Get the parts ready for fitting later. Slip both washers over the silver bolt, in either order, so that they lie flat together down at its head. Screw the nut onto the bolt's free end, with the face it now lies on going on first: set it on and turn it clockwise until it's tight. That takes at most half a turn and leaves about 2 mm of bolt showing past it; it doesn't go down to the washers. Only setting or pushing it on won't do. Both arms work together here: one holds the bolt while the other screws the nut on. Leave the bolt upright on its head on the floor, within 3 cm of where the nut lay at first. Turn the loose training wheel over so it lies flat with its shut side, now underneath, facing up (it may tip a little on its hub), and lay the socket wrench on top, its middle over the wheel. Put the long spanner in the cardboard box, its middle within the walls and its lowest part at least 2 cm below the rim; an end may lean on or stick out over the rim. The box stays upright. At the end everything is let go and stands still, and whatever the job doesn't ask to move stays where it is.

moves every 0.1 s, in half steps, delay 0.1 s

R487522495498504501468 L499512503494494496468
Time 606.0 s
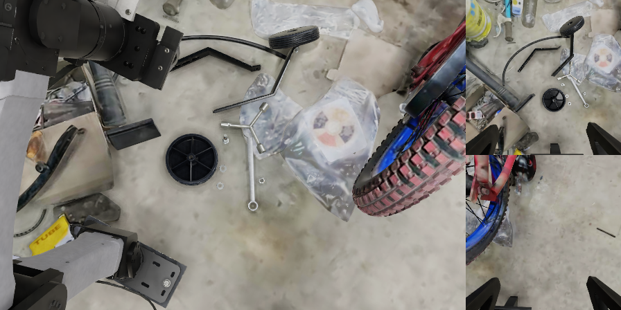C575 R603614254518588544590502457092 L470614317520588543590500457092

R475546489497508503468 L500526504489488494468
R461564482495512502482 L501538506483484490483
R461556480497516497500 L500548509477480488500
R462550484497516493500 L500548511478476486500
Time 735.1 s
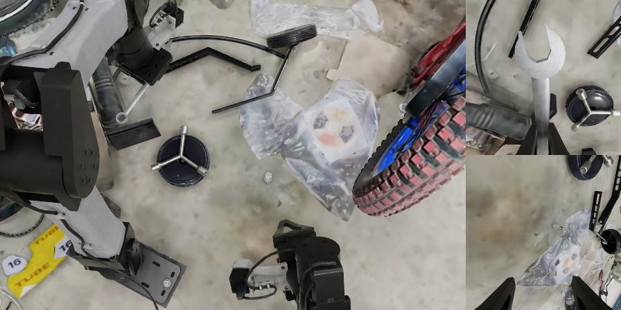C575 R523680260486581557481441578060 L459676335504600503584499446012

L441456511501540493490
L429452518501544493490
L442456513501534493490
L443458505502536495490
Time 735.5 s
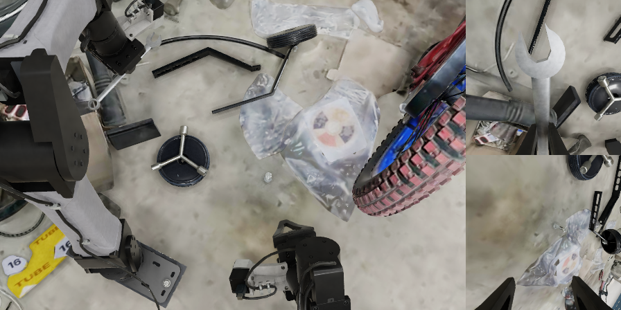C575 R523680260486581557481441578060 L446674340505600504575499434012

L441462495501538493490
L429462497502542490490
L440462498503532492490
L441464491503534492490
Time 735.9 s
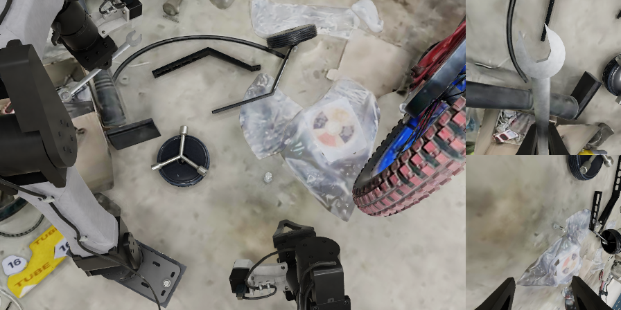C575 R523680260486581557481441578060 L435673341506600503567499425012

L443466484503536492490
L430468481503538492490
L443468484503528492490
L444468481503530492490
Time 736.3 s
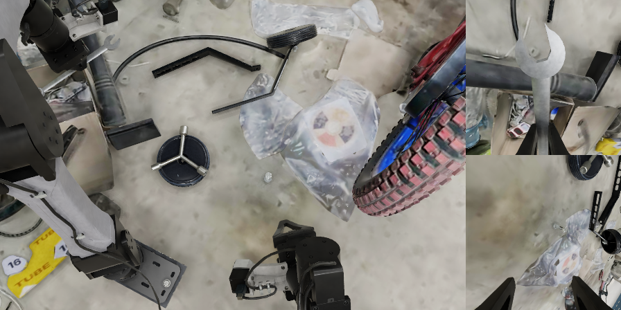C575 R523680260486581557481441578060 L423672339507600503558498418012

L445470479503532492490
L431470473505534491490
L446470476503528492490
L445476474503528492490
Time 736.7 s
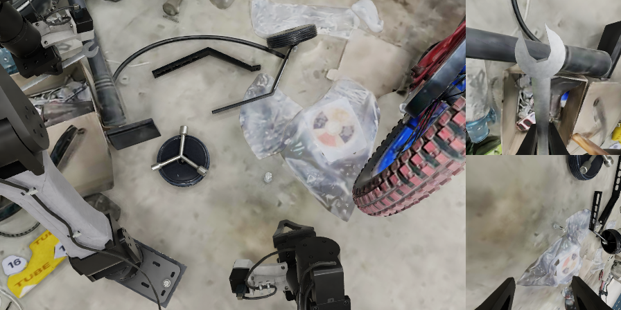C575 R523680260486581557481441578060 L412673337509600503550498413012

L446484476503532492490
L441488476503532492490
L451484478503526492490
L475494483504520494490
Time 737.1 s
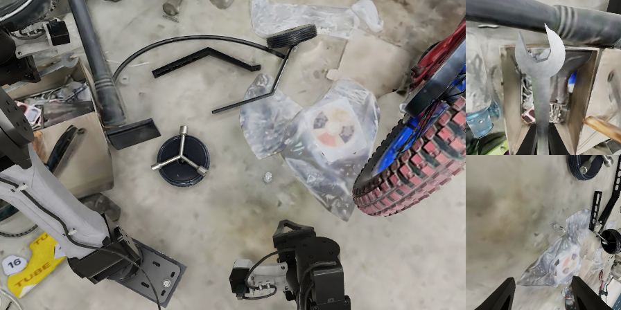C575 R523680260486581557481441578060 L402676334510599502541498409012

L498500490504518494490
L504508494504514494490
L505516496504512494490
L502514499504510494490
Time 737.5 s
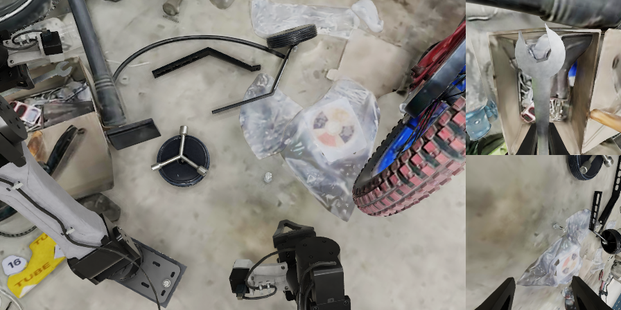C575 R523680260486581557481441578060 L399679332511599501536497407012

L499508503507508495490
L499502503507506497490
L499502503507506497490
L498502501507506495490
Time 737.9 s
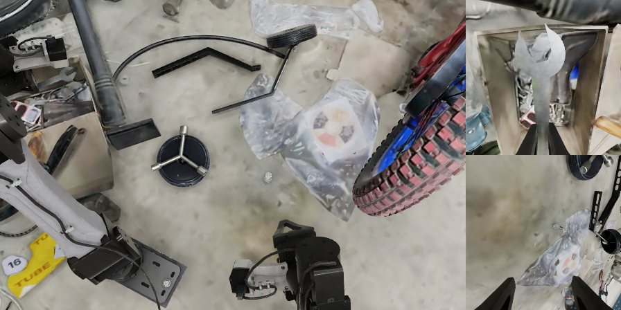C575 R523680260486581557481441578060 L399683332511599501535497406012

L496502502507506495490
L498496501507504495490
L500492500507504495490
L500486500507504495490
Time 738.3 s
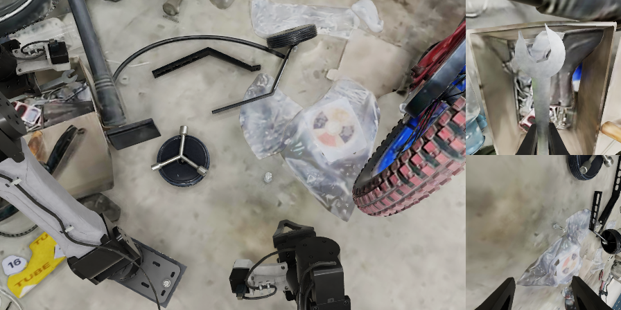C575 R523680260486581557481441578060 L399685332511599501534497406012

L500484500505504496490
L502482499505504496490
L502482499504504494490
L502482499505504496490
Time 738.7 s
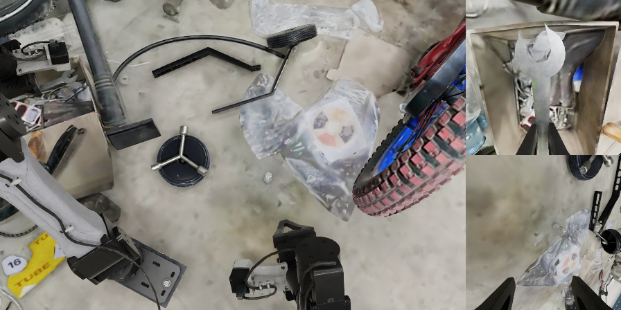C575 R523680260486581557481441578060 L399685332511599502534498406012

L502484499
L502484499
L502484499
L502484499
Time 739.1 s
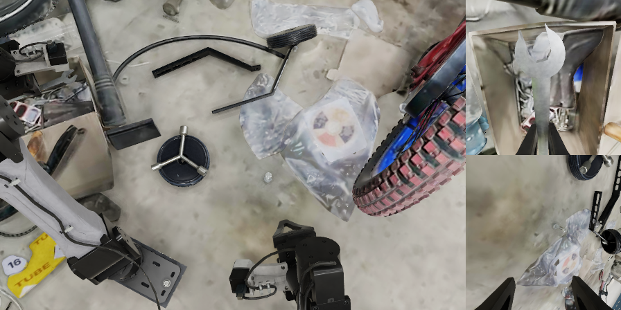C575 R523680260486581557481441578060 L399685332513599503532498405012

L499486498
L500486500
L496486502
L497486503
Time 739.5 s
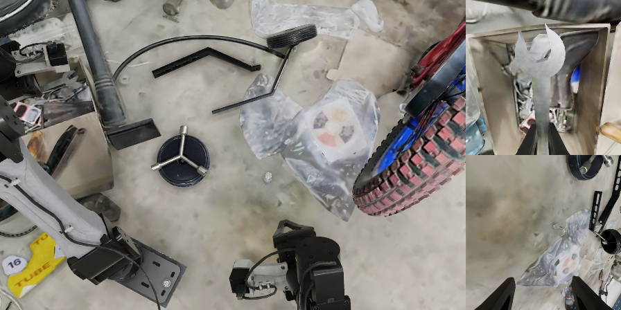C575 R523680260486581557481441578060 L400685332514599502532497405012

L497488503
L497492503
hold
hold
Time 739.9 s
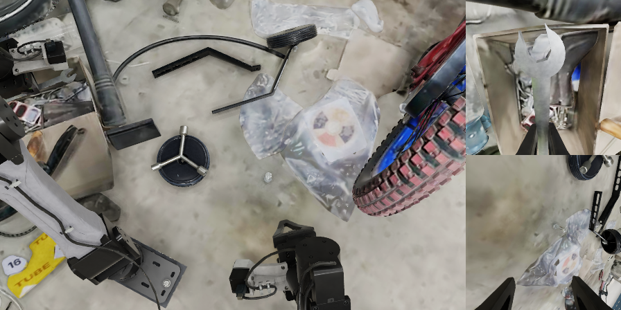C575 R523680260486581557481441578060 L399683332513599503532499405012

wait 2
L497528493500490500490
L493554488499482498490
L493580488500484500490
L493598494500488500490
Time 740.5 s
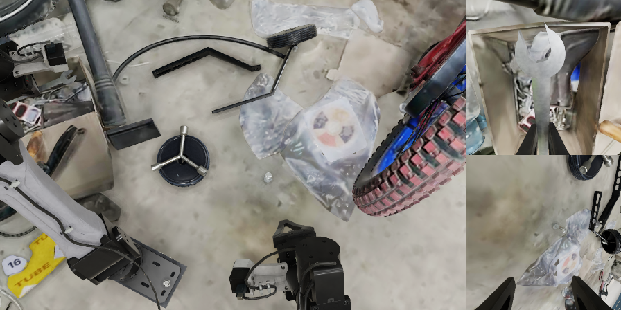C575 R523680260486581557481441578060 L399685331514599503535498406012

L495596504503492501490
L495596509
L498590505
L501584502
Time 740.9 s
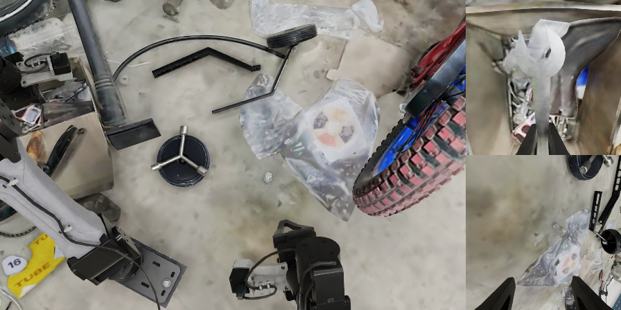C575 R523680260486581557481441578060 L398693330513599504537500407012

L503574501
L504568498
L505560496
L508554492497496497490
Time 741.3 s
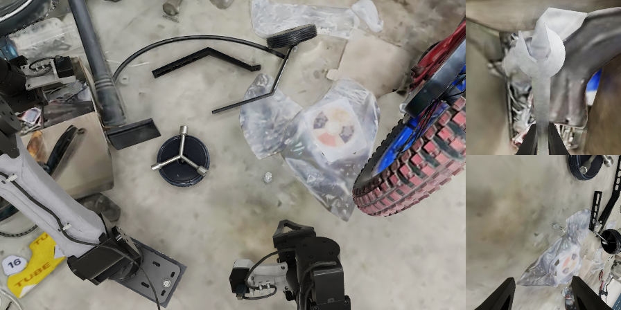C575 R523680260486581557481441578060 L397697331512599506537501407012

L509552491494496496519
L509550491494496496519
L509548491494496496516
L509548491494496496500
